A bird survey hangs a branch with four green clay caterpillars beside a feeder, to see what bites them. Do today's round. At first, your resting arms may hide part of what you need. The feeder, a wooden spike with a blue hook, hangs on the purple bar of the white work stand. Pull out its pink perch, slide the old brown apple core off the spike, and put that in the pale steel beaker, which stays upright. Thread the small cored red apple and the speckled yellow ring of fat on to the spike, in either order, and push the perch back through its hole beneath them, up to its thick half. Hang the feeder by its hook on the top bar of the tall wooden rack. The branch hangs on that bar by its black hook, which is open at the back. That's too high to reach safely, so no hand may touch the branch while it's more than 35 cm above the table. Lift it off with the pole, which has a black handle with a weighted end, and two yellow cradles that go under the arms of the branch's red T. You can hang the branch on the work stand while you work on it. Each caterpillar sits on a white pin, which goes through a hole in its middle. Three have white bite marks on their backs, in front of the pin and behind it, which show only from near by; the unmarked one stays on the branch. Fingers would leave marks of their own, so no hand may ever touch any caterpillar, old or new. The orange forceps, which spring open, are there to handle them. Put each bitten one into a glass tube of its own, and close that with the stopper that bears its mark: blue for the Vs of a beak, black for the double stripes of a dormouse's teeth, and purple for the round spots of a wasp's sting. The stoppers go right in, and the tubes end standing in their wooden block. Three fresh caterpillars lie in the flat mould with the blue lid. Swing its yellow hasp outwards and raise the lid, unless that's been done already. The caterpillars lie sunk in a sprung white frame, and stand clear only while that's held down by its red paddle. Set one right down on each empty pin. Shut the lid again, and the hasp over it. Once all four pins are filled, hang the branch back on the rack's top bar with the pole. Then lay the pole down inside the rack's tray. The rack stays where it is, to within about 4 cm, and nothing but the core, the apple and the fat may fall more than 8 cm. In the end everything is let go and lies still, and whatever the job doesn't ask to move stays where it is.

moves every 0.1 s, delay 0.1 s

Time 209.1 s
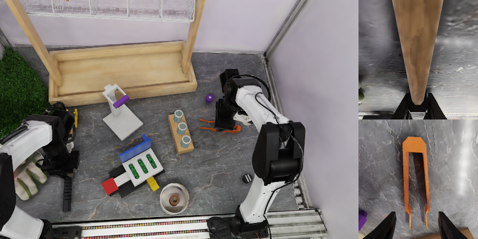C563 R565706350498600501487501401054 L431713298504594467599500513020

R499462489508490492489 L501469502
R498445483512486489500 L502456502502500501490
R495436479514483486500 L507449506506498502490
R496437477515483485500 L512448506509496503490
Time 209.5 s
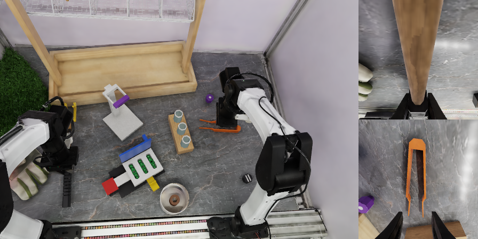C563 R564696348503599511495511401039 L432707302505596473599499513020

R494447476513483483500 L516452508513494504490
R493456476512483483500 L518455512516492505490
R489461478512483482500 L518458516519491505490
R488464479513484482500 L518458521521490505490
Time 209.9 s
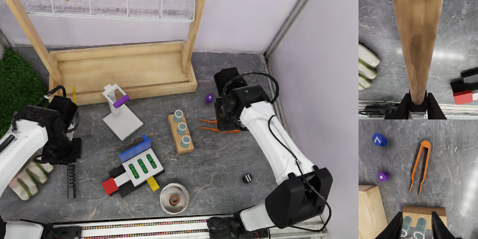C563 R559678341512595528515526405039 L438694307502599490599500515020

R485465481515484482500 L518458524523489505490
R485467481516485483500 L518457528525488505490
R483469483516486483500 L518457530526488504490
R482470484517487483500 L517456532527488503490
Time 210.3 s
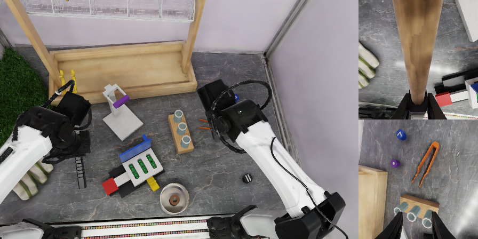C563 R552668333517588545537537415039 L445684313496599510598502520020

R480473485517487483500 L512461529524489503490
R479476485518487483500 L509465526521491502490
R477477485519488484500 L503473519515493501490
R475478486520488484500 L500479514511495500490
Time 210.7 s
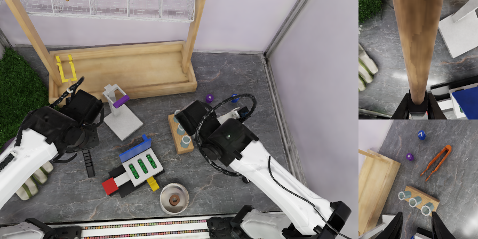C563 R541660326518575563561542432039 L449676319490596527596502528020

R472480487520489485500 L499482511509496499490
R470481488521489486500 L500484510508497499490
R468485489521489487500 L501484509507498499490
R465489490521489487500 L501484509507498499490
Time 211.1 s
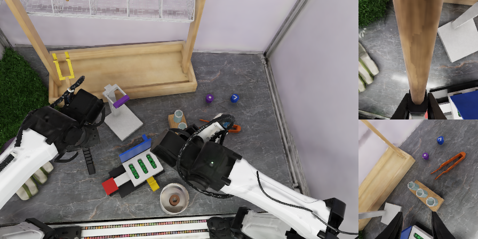C563 R531656320515563576575543450039 L449675319489595528595502530020

R475493495516494490500 L501485508506499499490
R473494496516494491500 L501489505505499499490
R470495494517492490500 L501495502
R471495494515492492500
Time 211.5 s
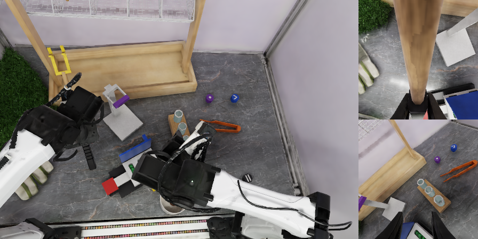C563 R520655315511549586585540466039 L449671321489593534595500531020

R467498492515491491500
R465498493516491491500
R467499492515491491500
R463502491515491491500
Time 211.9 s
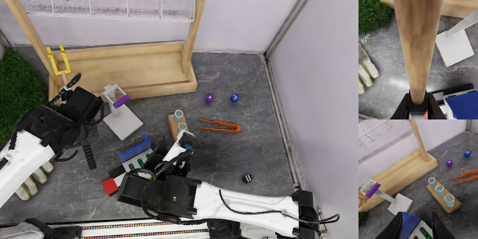C563 R510657311504538592592535482039 L449671321489593534595499531020

R462502492515491491500
R462502491515491492500
R462504491514491492500
R463503492514492493500
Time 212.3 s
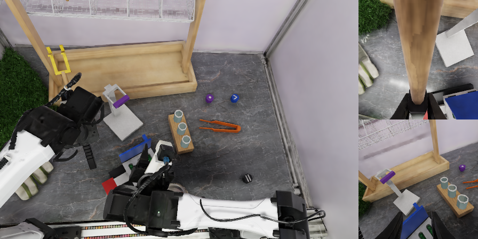C563 R501660308497529596596529494039 L449671321489593534595499531020

R462504492513492494500
R462505491513493494500
R463503492512493496500
R464501492511494498500
